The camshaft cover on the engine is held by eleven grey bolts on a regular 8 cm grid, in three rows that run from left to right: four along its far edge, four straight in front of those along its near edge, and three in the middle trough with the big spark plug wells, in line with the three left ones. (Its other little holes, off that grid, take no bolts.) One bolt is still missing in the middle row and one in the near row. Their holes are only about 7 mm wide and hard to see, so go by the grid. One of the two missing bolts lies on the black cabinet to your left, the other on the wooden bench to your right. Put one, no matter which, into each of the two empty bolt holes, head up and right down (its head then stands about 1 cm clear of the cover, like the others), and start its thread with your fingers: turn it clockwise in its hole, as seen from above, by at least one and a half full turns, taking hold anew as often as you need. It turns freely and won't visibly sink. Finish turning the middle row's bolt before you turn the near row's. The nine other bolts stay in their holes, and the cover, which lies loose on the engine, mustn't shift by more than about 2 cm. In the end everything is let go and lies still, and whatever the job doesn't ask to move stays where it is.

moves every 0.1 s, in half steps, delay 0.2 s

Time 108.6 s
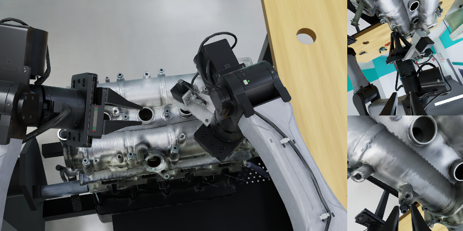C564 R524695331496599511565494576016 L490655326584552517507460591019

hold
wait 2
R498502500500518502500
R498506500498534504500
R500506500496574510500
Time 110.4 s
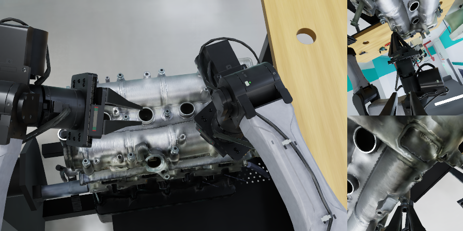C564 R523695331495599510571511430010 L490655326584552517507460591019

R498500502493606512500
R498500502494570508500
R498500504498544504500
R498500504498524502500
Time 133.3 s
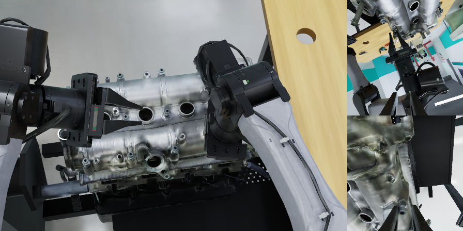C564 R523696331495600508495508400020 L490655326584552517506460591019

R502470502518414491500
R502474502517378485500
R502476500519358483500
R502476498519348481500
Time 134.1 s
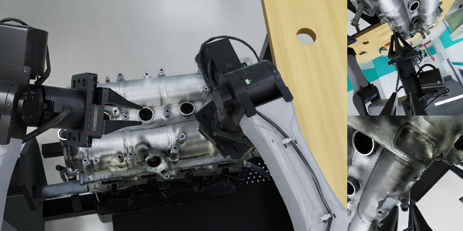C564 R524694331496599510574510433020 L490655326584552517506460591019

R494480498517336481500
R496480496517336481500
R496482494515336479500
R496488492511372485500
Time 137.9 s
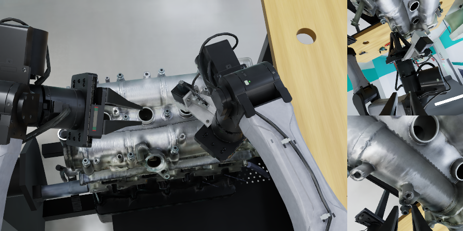C564 R524696330496599510565495576020 L490655326584552517506460591019

R500500500500502498495
hold
hold
hold
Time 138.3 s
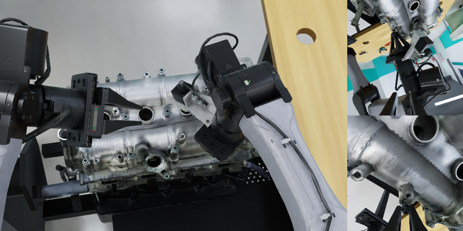C564 R524696330496599510565495576012 L490655326584552517506460591019

R500502500498516500504
R500506502498532502500
R500506502496570508500
R500506502495602512500
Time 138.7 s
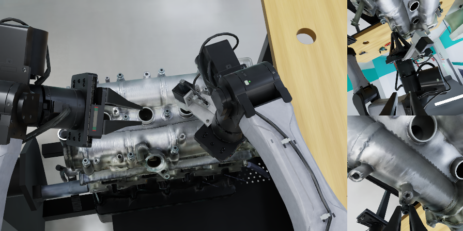C564 R524696330496599510568496573012 L490655326584552517506460591019

R500506500493626514500
R500506502493640514500
R500506502493646516500
R500506502493648516500
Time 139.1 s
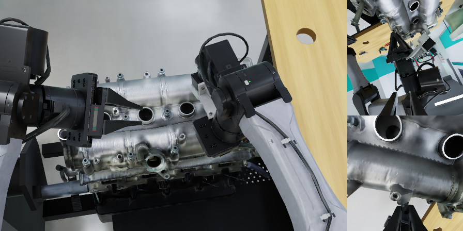C564 R524696330496599509594501535012 L490655326584552517506460591019

R500506502493650516500
R500506502491650516500
R502506502491652516500
R502506502491652516500
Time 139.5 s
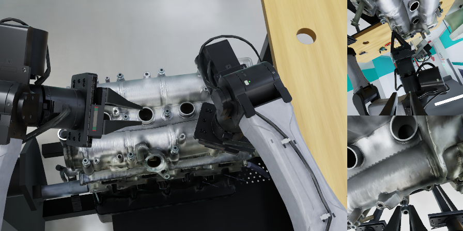C564 R523696330495599509594508466012 L490655326584552517506460591019

R502506502491652516500
R502506502491654516500
R502502502493628514500
R502498504495604510500
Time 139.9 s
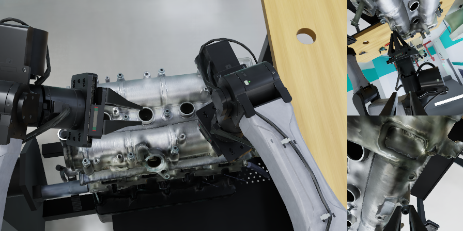C564 R523696331495599509548511413012 L490655326584552517506460591019

R502498504496566506500
R502498504498540504500
R502500504500522502500
R502500504500512500500
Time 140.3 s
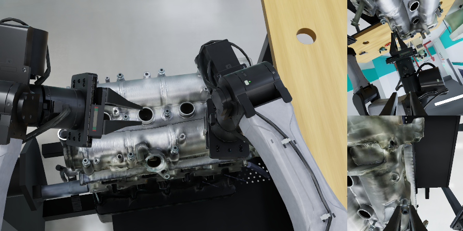C564 R523696331494599510502510401012 L490655326584552517506460591019

R502500504500506500500
R502500504
R502500504
hold
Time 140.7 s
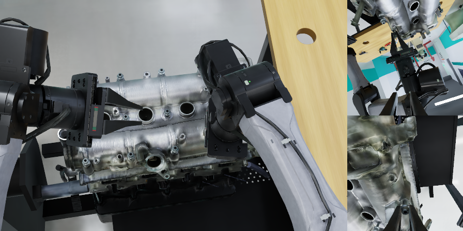C564 R523696331494599510496510401012 L490655326584552517506460591019

hold
hold
R500500502500500498514
R500500502500500498507
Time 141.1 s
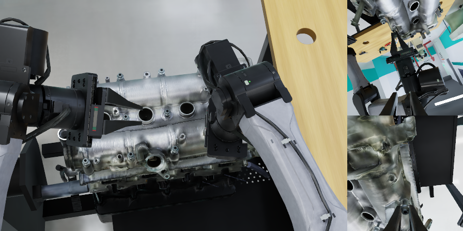C564 R523696331494599510495509401012 L490655326584552517506460591019

hold
R502508506
R502510504
R502510504
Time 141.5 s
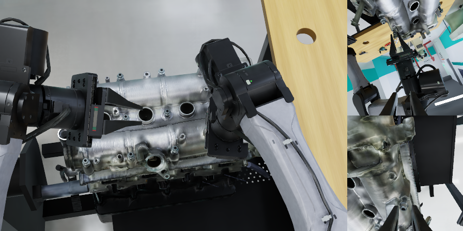C564 R523694331494599510495510401019 L490655326584552517506460591019

R502510502
R502490502504500500500
R502472500512500503500
R506454496518490503500
R507436490524480505500
R509426486528466503500
R511426481528454501500
R511434477526448497505
R511444475524446493505
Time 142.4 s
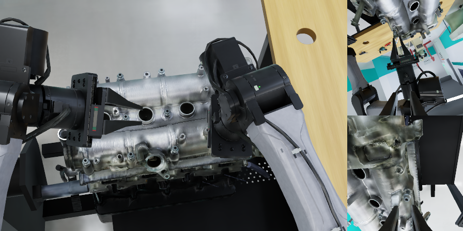C564 R524689331492598518502518402019 L490655326584552517506460591019

R511448471524444491509
R513448469522444491507
R514450467521442489510
R514454465521442487507
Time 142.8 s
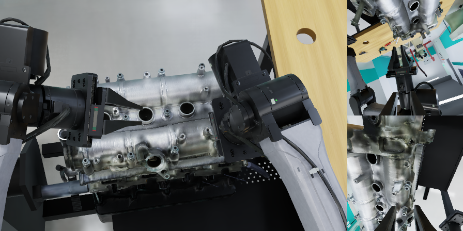C564 R525682329489596525525527407028 L490655326584552517506460591019

R514456463521442487510
R514456461521444485507
R516456459523446485510
R518458457523448485507
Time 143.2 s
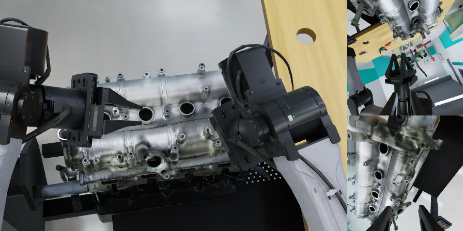C564 R525677327486594531546534418039 L490655326584552517506460591019

R516470463515462489500
R511484471510474492500
R507496480502484494500
R505502482500488496500
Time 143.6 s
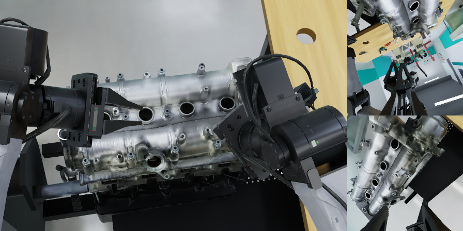C564 R527670323483591539565540435049 L490655326584552517506460591019

R505502484500492496500
R503502482500492498500
R503498484
R505496488
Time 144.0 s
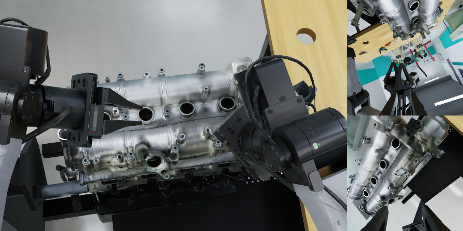C564 R527670322483591539569539438049 L490655326584552517506460591019

R502496490
R500500494
R498504496
R498504498
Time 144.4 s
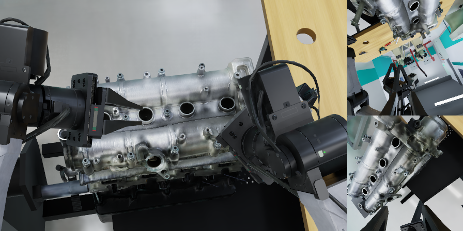C564 R528670321483590540570539441049 L490655326584552517506460591019

R498504498
hold
hold
hold
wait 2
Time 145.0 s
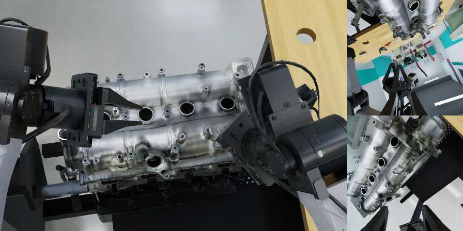C564 R528670320483591539570539440049 L490655326584552517506460591019

hold
hold
hold
hold
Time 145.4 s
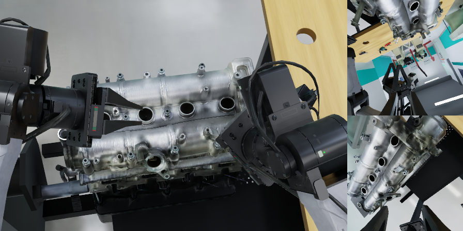C564 R528670320483591539570539440049 L490655326584552517506460591019

hold
hold
hold
hold
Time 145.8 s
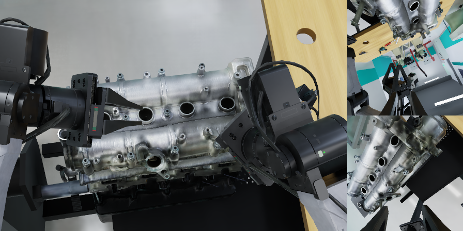C564 R528670320483591539570539440049 L490655326584552517506460591019

hold
hold
hold
hold
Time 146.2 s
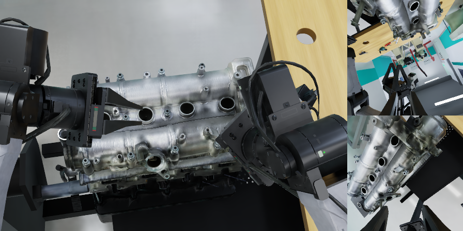C564 R528670320483591539570539440049 L490655326584552517506460591019

done
